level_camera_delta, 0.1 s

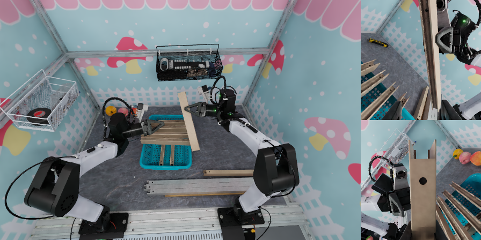R 36 483 489, -98 10 19, 20 72 66, 19. L -87 529 435, 95 1 31, 23 -70 -67, 44. Camera 795, 0 76 66, 100 -1 0

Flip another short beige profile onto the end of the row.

R527514463512487476481 L487525495508511526499
